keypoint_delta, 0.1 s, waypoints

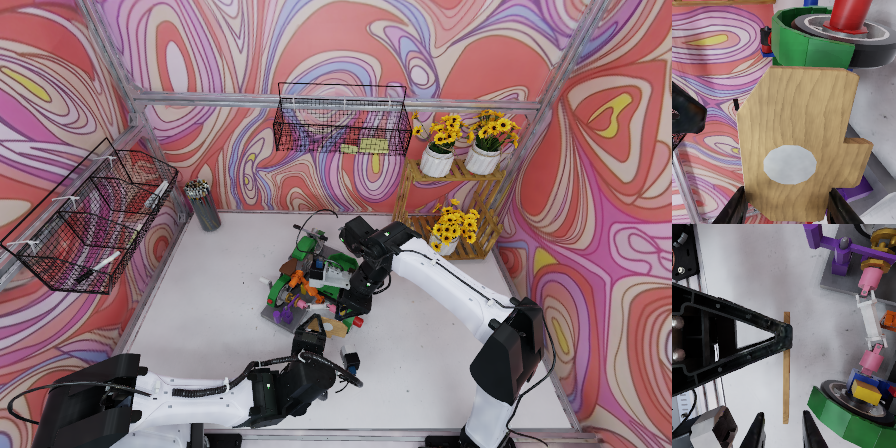R 25 630 330, -45 87 -19, 17 29 94, 22. L -34 678 317, 17 29 94, -11 96 -27, 47. Camera 818, 2 72 70, 100 -2 0

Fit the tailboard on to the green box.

R500499500499500496500502505 L500495500507458513496544489
